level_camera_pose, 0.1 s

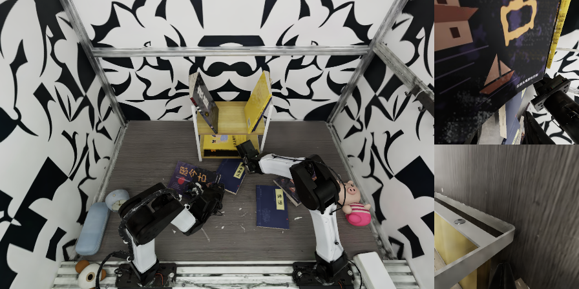R 159 878 594, 8 79 61, 15 60 -79, 0. L 17 862 431, 41 48 77, 22 -88 43, 44. Camera 891, 0 78 62, 100 0 0
R540720399508579561515560421000 L504715358541548577522412543044

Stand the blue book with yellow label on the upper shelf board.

R540720397509580559516558420000 L505716360540550577523414545045
